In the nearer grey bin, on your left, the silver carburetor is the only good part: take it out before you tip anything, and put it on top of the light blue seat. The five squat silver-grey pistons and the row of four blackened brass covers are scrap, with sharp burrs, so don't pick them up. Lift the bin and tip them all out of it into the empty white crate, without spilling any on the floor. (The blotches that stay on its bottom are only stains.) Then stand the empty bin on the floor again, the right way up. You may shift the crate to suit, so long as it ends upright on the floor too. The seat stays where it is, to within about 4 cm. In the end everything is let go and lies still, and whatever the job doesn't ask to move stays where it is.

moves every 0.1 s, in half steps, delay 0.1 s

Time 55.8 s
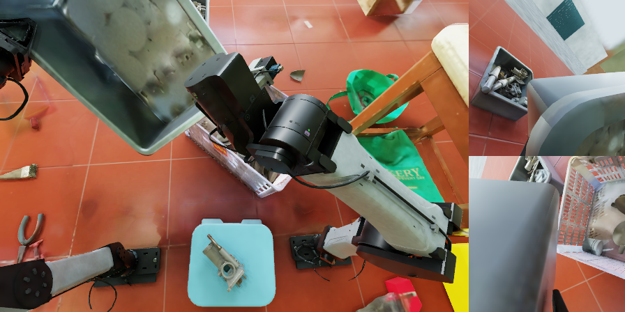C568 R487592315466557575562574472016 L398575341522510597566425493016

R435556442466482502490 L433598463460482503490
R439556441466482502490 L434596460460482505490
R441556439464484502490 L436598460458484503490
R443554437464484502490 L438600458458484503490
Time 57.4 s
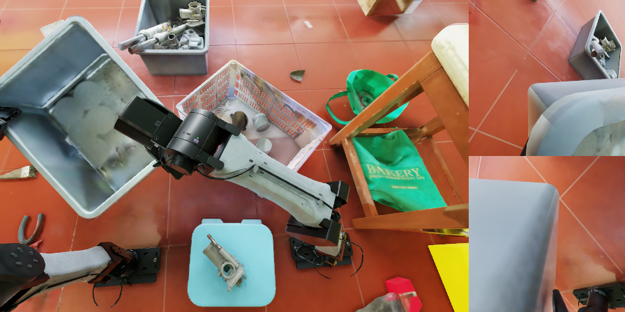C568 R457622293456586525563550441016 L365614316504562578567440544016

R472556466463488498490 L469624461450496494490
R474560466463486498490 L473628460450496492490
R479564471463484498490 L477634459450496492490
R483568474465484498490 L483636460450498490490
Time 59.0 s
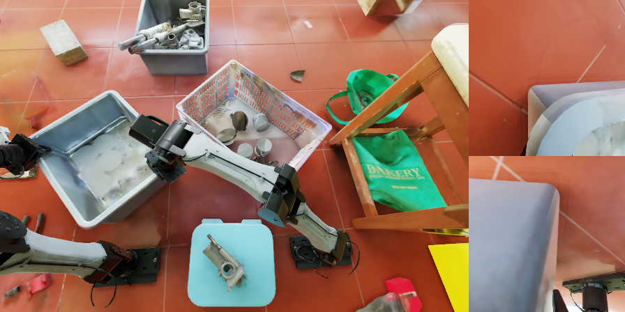C568 R444656289456589486567522429016 L351657308499588548564464568016

R510536496488488500490 L514582475472498491490
R511534496488488500490 L516578475472498489490
R513534494486488498490 L519584470472498489490
R515536491484488499490 L521590468469498487490
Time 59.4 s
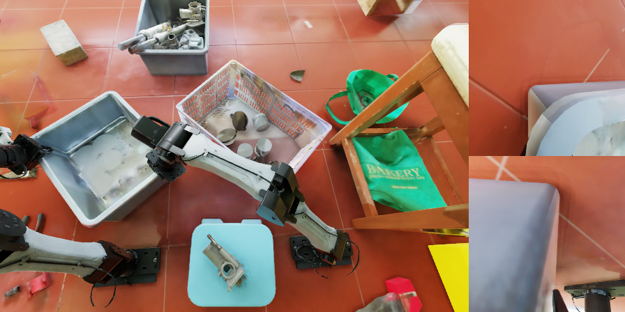C568 R443659290455588487567524429016 L350659309498587548564464568016

R516538489481486497490 L523594466467498487490
R516538485481488497490 L522594464467498485490
R517534483479488497490 L526594461465500486490
R521530478477488496490 L527592459465500484490
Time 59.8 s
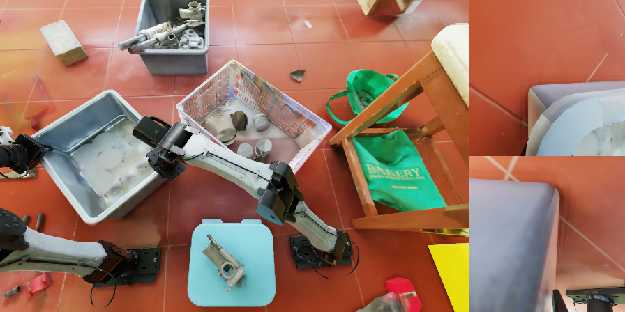C568 R443661292454588489567526430016 L349660311497586550564463568016

R522526476477488496490 L529590456463500484490
R522526476477488496490 L529590456463500484490
R522526476477488496490 L529590456463500484490
R522526474477488496490 L529590456463500484490
R522526474477488496490 L529590456463500484490
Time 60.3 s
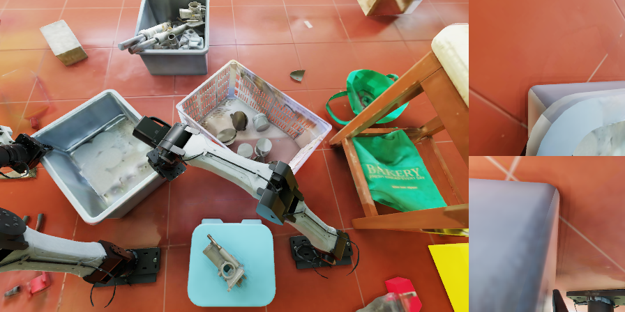C568 R442661292454588489567526430016 L349660311497586551564463568016

R522524474477488496490 L531590454463500484490
R522524474477488496490 L528588453463498484490
R524522472475488496490 L528588451463498484490
R524522472475488496490 L528588451463498484490
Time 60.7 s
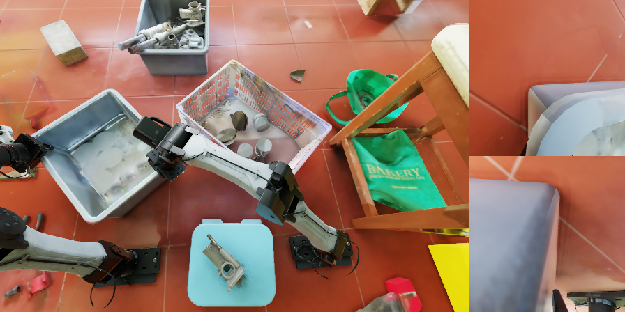C568 R442662293454588490567527430016 L349660312497586551564462567016

R524522472475488496490 L528588449461498484490
R524522472475488496490 L530586450461498484490
R500500500500500500490 L500500500500500500490
L500500500
hold
L502504498
L502506498
L502506498
R502500500498500500540 L502506498496500501540
R502502500498500500540 L502506498496500501540
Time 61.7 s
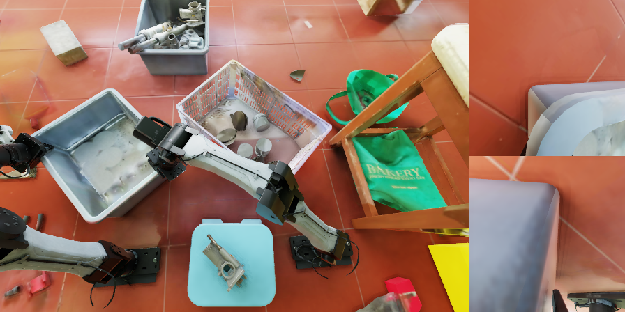C568 R442661293453588490566527430020 L348660312496585552564462567020

R508504497499496496540 L505508495496500499540
R527516489502490486528 L519516483489502494528
R535524482503488479522 L525520478486504490521
R541536481504486477509 L528524475484504489509
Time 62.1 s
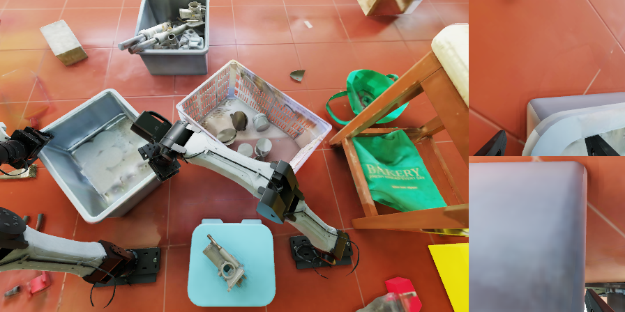C568 R437657295444582491559532426076 L345658315491582556565462566076

R545542480504486475500 L530524473484504489500
R545542480504486473500 L530524473484504489500
R547544478504486473500 L530524475484504489500
R549542477504486473500 L530524473484504489500
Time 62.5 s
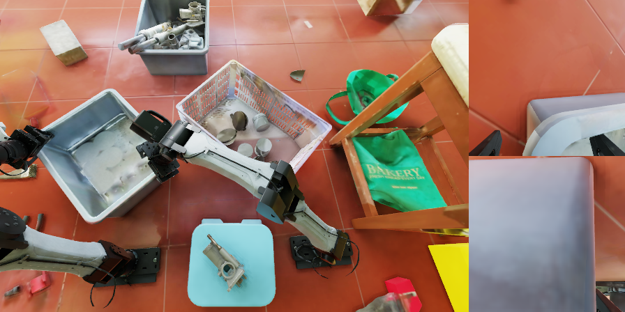C568 R436657296443582492558533426080 L345658315491582557565462566080

R549542477504486473500 L532524472484504489500
R549542477504486473500 L532526472482504487500
R549542477504486473500 L532526472482504487500
R552520473504484473500 L532506462482504487500
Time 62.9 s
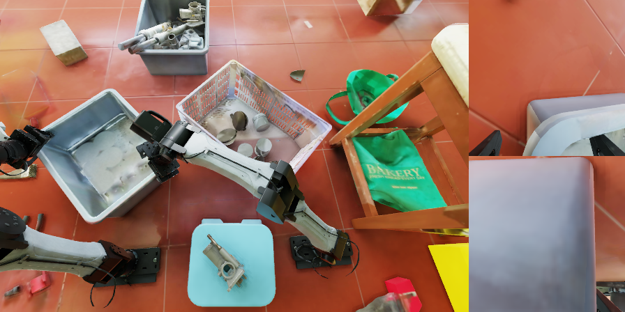C568 R436657296443582492558533425080 L345658315491582557565461566080

R557500466506484475500 L534486450482504487500
R562472459506484477500 L535458433484504489500
R567448454508486476500 L538430425484504491500
R573436451508486476500 L541414418484508491500
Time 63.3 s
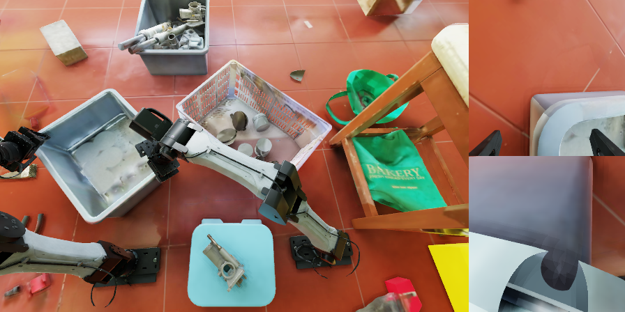C568 R437651295442581492557534425081 L344654311491582556563461567080

R570434447510486476500 L546414415482510487500
R565470450507486472500 L549456431479510483500
R562510459507486468500 L554498448479510481500
R558546470504486465500 L556528462476510480500
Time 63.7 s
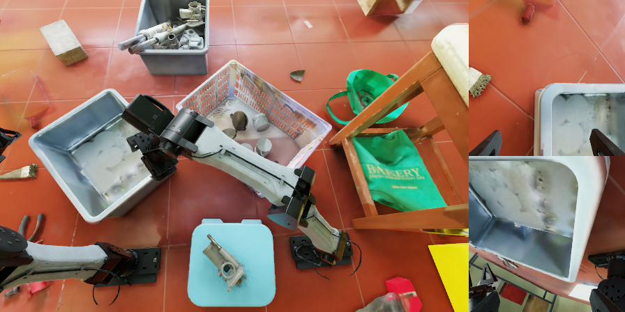C568 R439634291437577494555540427081 L343637304486580558564462567080

R555562476504488463500 L552534469478510479500
R553562477504488463500 L548532472479510481500
R551560479506488464500 L544530474481510483500
R549560479506486464500 L542528475481510485500
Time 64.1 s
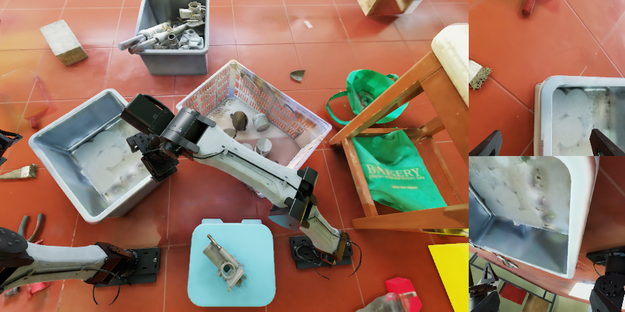C568 R440634291437578494555539426081 L344637303488581557563462567080

R549558479506486466500 L541528477481510485500
R549558477506486466500 L543528477481508485500
R547558480506486466500 L543528477481508485500
R547558480506486466500 L540528475481508485500
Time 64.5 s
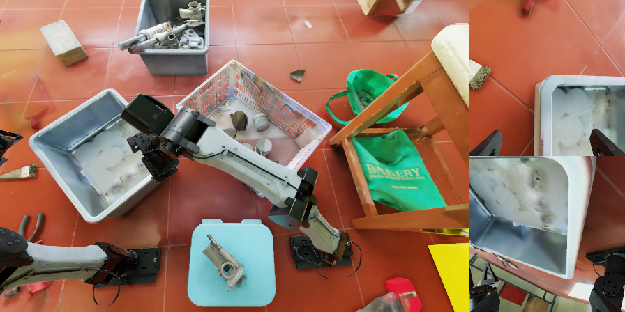C568 R440634291438578494555538426081 L344637303489581557564462567080

R547558480506486466500 L540528475481508485500
R547558480506486466500 L540528475481508485500
R547558480506486466500 L540528475481508485500
R545554480505486469500 L540528475481508485500
R539550481502488473500 L539526477483506485500
R534544484500490478500 L533524480485506486500
